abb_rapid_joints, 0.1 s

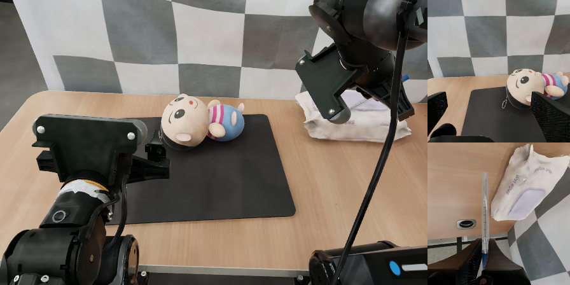R joints 11 72 -50 -44 64 -76, 263 -241 191, 38 -56 -74, 92 31 24, 7. L joints 1 -1 0 -2 18 7, 177 160 153, 98 3 -21, 1 -100 -6, 100. Camera -156 11 467, 72 2 -69, 4 -100 1
T_ROB_R: MoveAbsJ [10.8,71.9,-49.9,-43.7,63.8,-76.5], vmax, fine, tool0;
T_ROB_R: g_MoveTo 7.1;
T_ROB_L: MoveAbsJ [0.7,-0.5,-0.2,-2.2,17.9,6.9], vmax, fine, tool0;
T_ROB_L: g_MoveTo 99.8;

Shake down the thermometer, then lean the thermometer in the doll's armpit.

T_ROB_R: MoveAbsJ [8.6,80.6,-50.7,-43.0,61.3,-74.1], vmax, fine, tool0;
T_ROB_R: g_MoveTo 0.0;
